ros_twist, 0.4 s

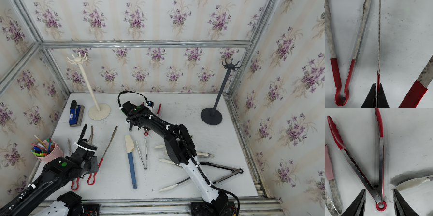R 445 1 76, 52 -23 -82, -41 -91 0, 39. L 190 260 96, 46 10 -88, 20 -98 0, 4. Camera -136 -58 891, 65 -2 -76, -2 -100 2

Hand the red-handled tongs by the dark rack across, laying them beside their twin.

right_twist: {linear: {x: 0.000, y: -0.001, z: -0.001}, angular: {x: 0.00, y: 0.00, z: 0.00}}
right_gripper: {position: 0.040}
left_twist: {linear: {x: 0.000, y: 0.000, z: 0.000}, angular: {x: 0.00, y: 0.00, z: -0.01}}
left_gripper: {position: 0.000}
